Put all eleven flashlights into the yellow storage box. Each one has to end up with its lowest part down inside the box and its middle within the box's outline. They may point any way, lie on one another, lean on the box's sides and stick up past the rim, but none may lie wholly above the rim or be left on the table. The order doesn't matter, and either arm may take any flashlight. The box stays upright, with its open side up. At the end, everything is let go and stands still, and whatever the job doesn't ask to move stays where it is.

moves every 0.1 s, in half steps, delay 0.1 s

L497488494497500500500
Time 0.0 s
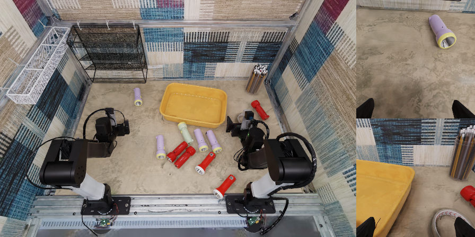C556 R575694383491514599600504509093 L426708386497548588600500503093

L492474489496498499500
L475472463486496500489
L458478443476494498489
L436494406460492497470
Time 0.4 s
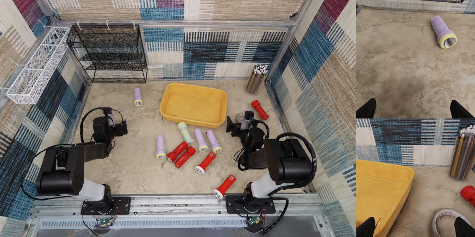C556 R575694383491514599600504509093 L424705383495550586600500506086

L427512376445492495475
L430522365438494494487
L444530365436498492500
L472534391445504489500
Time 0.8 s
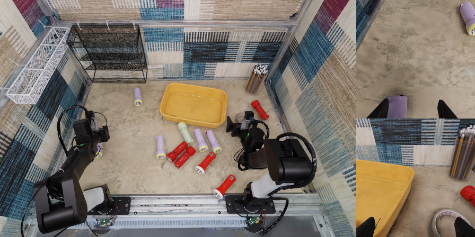C556 R575694383491514599600504509093 L408701367486565575598501518059

L490530412455508491500
L509518446470510493500
L514504472484510496500
L511496489494508497500
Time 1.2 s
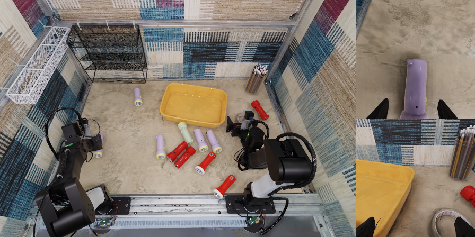C556 R575694383491514599600504509093 L404706355488579559598501519059

L509490497500506497500
L506488503501506499500
L506488503
L503488503
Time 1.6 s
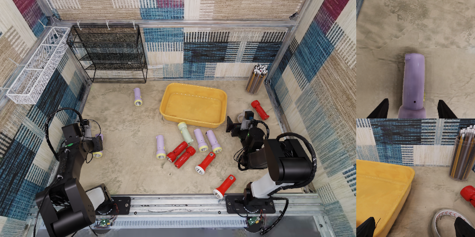C556 R575694383491514599600504509093 L405707354489581558598501517059

L503488503
L503488503
L503488503
L503488503
L503488503
L503490503
L503494503
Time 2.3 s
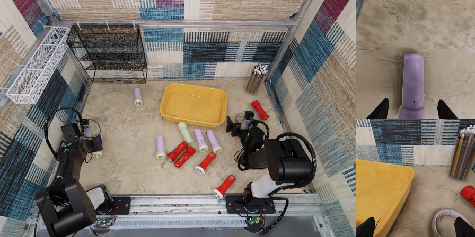C556 R575694383491514599600504509093 L405706354490580559599501516059

L501498501
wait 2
L499506496
L497516491
L496540499
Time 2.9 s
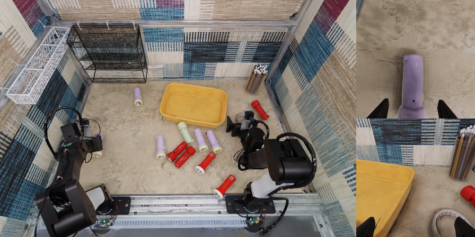C556 R575694383491514599600504509093 L405705354490580559599501516059

L497564506
L498576513
L497568520
L495546524506500503500
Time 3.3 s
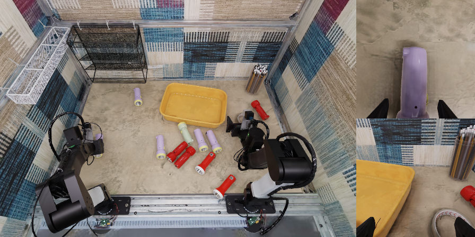C556 R575694383491514599600504509093 L405713353491582557599500516059

L494534523508500503500
L498528518506500503500
L500528514
L503522509
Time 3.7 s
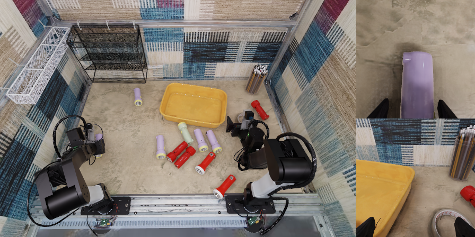C556 R575694383491514599600504509093 L403719357491581558599500515059

L503518500
L504514496
L504516493
L504516493499498499460
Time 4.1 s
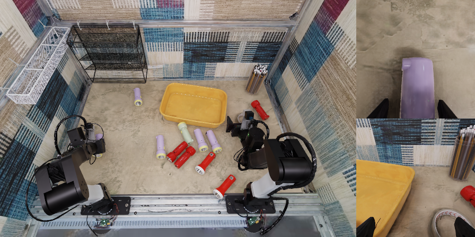C556 R575694383491514599600504509093 L403720358491580559599501515059

L506516492499498499460
L506518492497498500461
L506518492497498500465
L507518490497498500465
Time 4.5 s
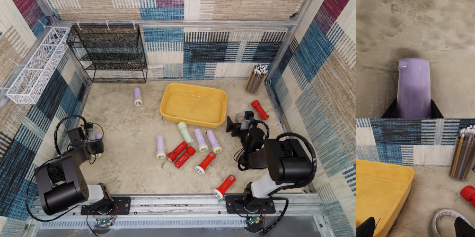C556 R575694383491514599600504509093 L403720358490580560599501515036

L506518489497498500465
L506518489
L506518489
L506518489
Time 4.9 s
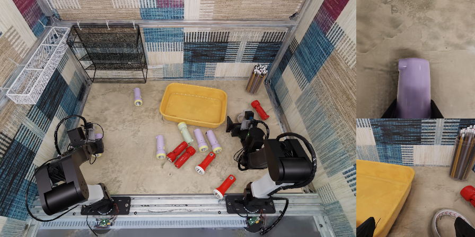C556 R575694383491514599600504509093 L403720359490579560599501515036

L506518489
L506518489
L506520486494498497490
L506520486494498497490
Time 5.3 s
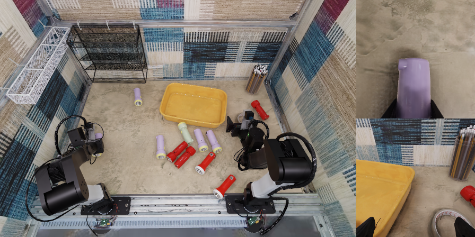C556 R575694383491514599600504509093 L403719359490578561599501515036

L507520485493498496490
L507520485492498497490
L507520485492498497490
L506520483492498497490
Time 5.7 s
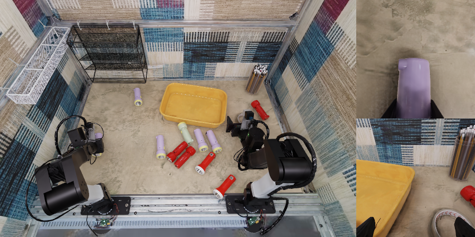C556 R575694383491514599600504509093 L403719359490578562599501515036

L506520483492498497490
L507520485492498497490
L507504479493498496490
L507490473493498496490
L520450469499500499490
L529410472507502504490
L554378492515504507490
L573366509518504507490
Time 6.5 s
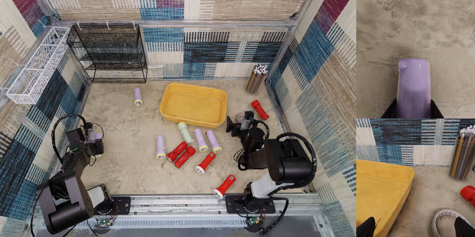C556 R575694383491514599600504509093 L406711355489577563599502514036

L600380534513504507490
L610398547508500506490
L612432566503496506490
L604456583503492509490
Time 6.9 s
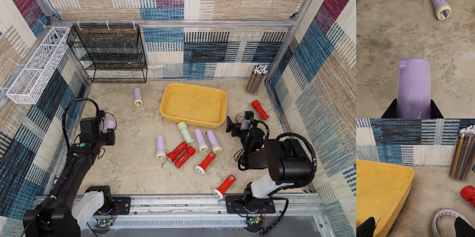C556 R575694383491514599600504509093 L428691362497570572600505500036

L598478597504488510490
L599478607508490511490
L605462619517492509490
L613452630523494506490
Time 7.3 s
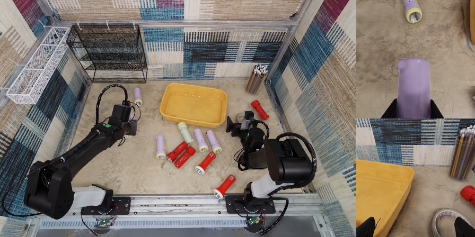C556 R575694383491515599600504509093 L448694374495575566599511494036

L617456629521496507490
L619464625520498509490
L620468620515500510490
L619472616514502511490
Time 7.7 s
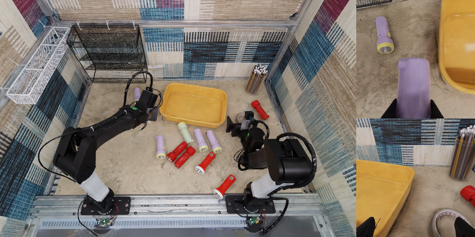C556 R575694383491515599600504509093 L467692391495572569598515491036

L617476612511502514490
L616482605508504514490
L601492592505504517490
L585502579503504517490
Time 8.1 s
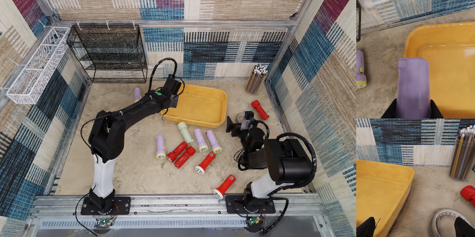C556 R575694383491515599600504509093 L493690413497568574597519486036

L550532554497502520490
L524556538494500520490
L491590517486498522490
L477608511484498521490
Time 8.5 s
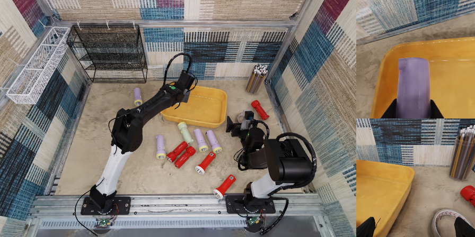C556 R575694383491515599600504509093 L504696423496568573596524483036

L470602510487498518490
L470592510490498515490
L474572511494498511490
L477558514497498506490
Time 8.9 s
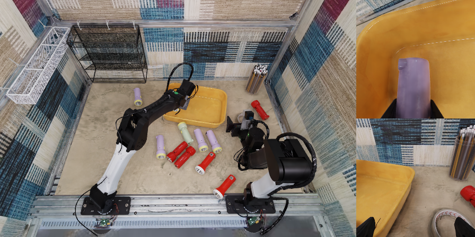C556 R575695383491515599600504509093 L502711422491574566593530479036

L484544513
L489536514
L493526513504498501514
L494520511504498501509
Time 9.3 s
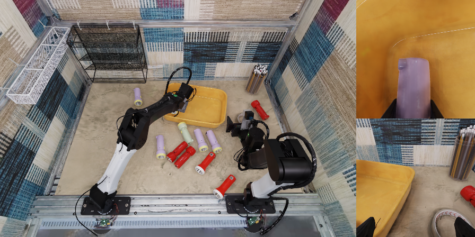C556 R575695383491515599600504509093 L500717422490575565593531479036

L493514510503498503507
L491514508
L489516506
L490518504
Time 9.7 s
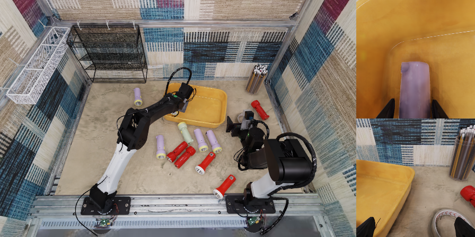C556 R575695383491515599600504509093 L501717423490574566593530480044

L490518504
L490516504
L490518504
L490518504
L489516506
L489516506
L490518504
L490518504
L489518506
L490516504
L490518504
L490516504
L490516504
L490518504
L493502504
L496486504
L503448503504498501500
L506412503510498499500
L503384497516496496500
L503350492521496490500
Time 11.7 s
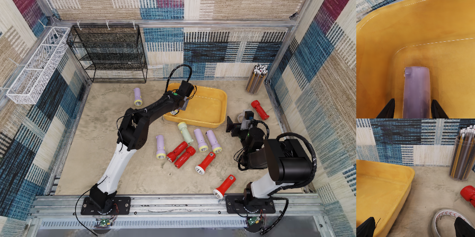C556 R575695383491515599600504509093 L501713424491574567593530480044

L482320487527490485500
L458314482531484481500
L410356471529478481507
L376400467529472478507
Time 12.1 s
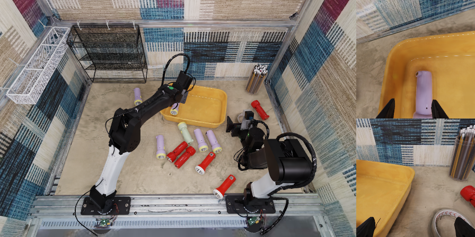C556 R575695383491515599600504509093 L500691420495567574596525484045

L348446470526468475511
L335462482530464471508
L339480501532466469500
L348494514532470469500
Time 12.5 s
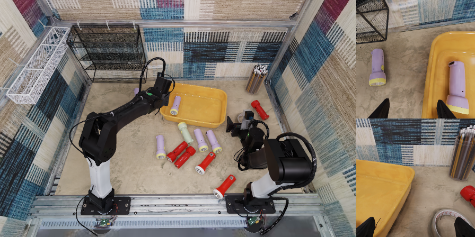C556 R575695383491515599600504509093 L474687411488563577598518500057

L372518538524476471500
L390538551517480475500
L427546563513488482500
L454562567507494487500
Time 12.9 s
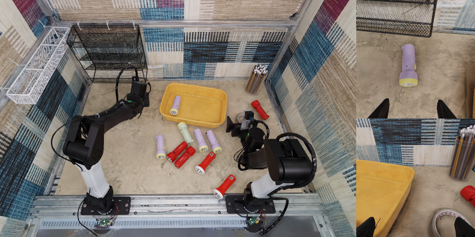C556 R575695383491515599600504509093 L450693415483559579598506517057

L481564555503498492500
L495546547503502494500
L504504538509502494500
L504478533513500496500
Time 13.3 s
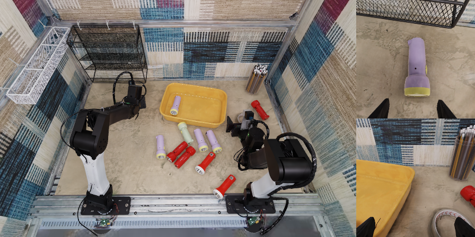C556 R575695383491515599600504509093 L446706420483562576598504519057

L503476525511500497500
L500482520509500497500
L500486517507500499500
L500486517507500499500
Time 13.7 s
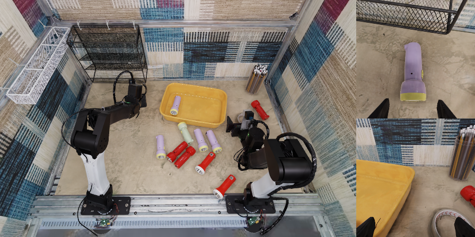C556 R575695383491515599600504509093 L446705422484561578598502518057

L498486516507498499500
L498486516507498499500
L498488516
L497488514
L497488514
L497490514
L497490514
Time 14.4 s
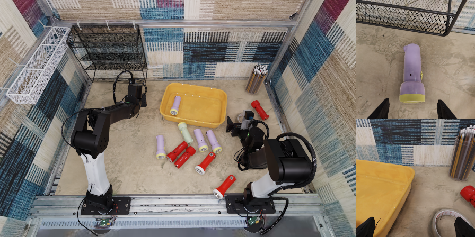C556 R575695383491515599600504509093 L447704422485560579598501518058

L497490514
L497490514
L497490514
L498490513
L497492511
L497492511
L497492511
L497492511
L497492511
L497492511
L496494510
L497500506
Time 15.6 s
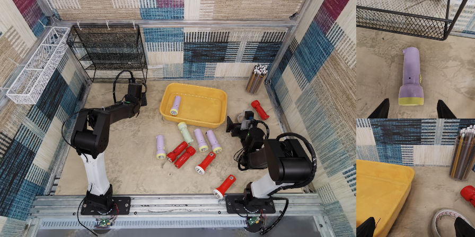C556 R575695383491515599600504509093 L447703423485559580598501518058

L496502501
L497502500
hold
L497502500
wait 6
L496512499499498501500
L496522496499494501500
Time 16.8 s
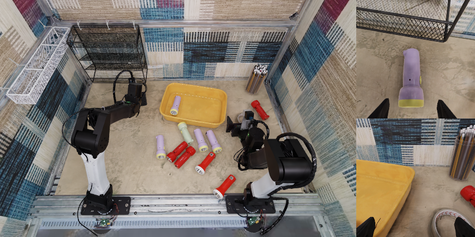C556 R575695383491515599600504509093 L447703424485558580598501518058

L491550517
L488574537
L488586551
L485576556
